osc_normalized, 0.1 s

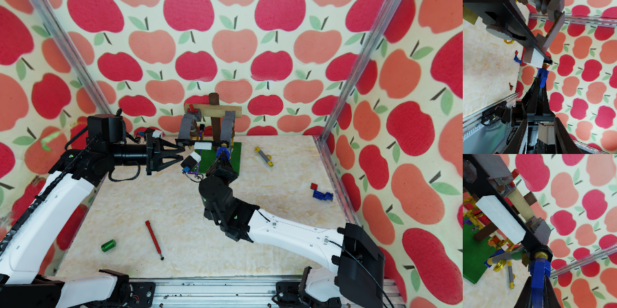R 322 -26 331, 100 -7 -2, -2 -56 82, 11. L 302 97 372, 29 -90 -33, 22 -27 94, 29. Camera -59 -56 798, 65 0 -76, 0 -100 0

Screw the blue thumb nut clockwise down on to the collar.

[0.000, -0.004, 0.006, 0.005, -0.002, -0.004, 1.00, 0.000, 0.000, 0.000, 0.000, 0.000, 0.000, 0.41]
